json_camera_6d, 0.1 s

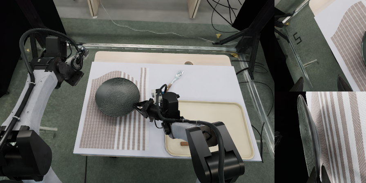R -8 65 807, -82 -21 53, 32 61 73, 6. L -269 -77 755, -4 -3 100, 80 59 5, 51. Camera 798, 1 -48 -88
{"right": {"position": [-0.008, 0.065, 0.807], "rotation": [0.473, -0.766, 0.436, 0.317, 0.609, 0.727], "gripper": 0.006}, "left": {"position": [-0.269, -0.077, 0.755], "rotation": [0.593, -0.805, -0.004, 0.804, 0.592, 0.048], "gripper": 0.051}}

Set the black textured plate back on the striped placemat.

{"right": {"position": [-0.012, 0.077, 0.821], "rotation": [0.465, -0.766, 0.444, 0.345, 0.618, 0.706], "gripper": 0.000}, "left": {"position": [-0.266, -0.076, 0.747], "rotation": [0.590, -0.807, -0.018, 0.807, 0.589, 0.042], "gripper": 0.052}}
